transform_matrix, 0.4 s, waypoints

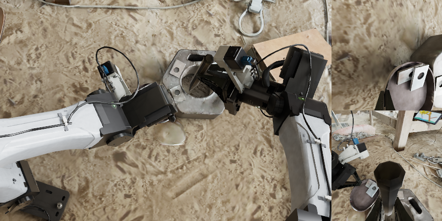R 327 -58 187, 19 91 -36, 98 -18 6, 20. L 248 60 65, 49 1 -87, 62 -70 34, 4. Camera -2 4 851, 32 -2 -95, 30 -95 12
right matrix: 0.009 0.982 0.189 0.327 0.366 -0.179 0.913 -0.058 0.931 0.060 -0.361 0.187; gripper: 0.020
left matrix: 0.611 0.621 0.490 0.248 0.709 -0.705 0.008 0.060 0.351 0.343 -0.871 0.065; gripper: 0.004

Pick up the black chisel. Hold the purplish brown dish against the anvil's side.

right matrix: 0.010 0.982 0.189 0.328 0.366 -0.179 0.913 -0.058 0.930 0.060 -0.361 0.186; gripper: 0.000
left matrix: 0.609 0.632 0.479 0.236 0.704 -0.709 0.039 0.071 0.364 0.314 -0.877 0.063; gripper: 0.000
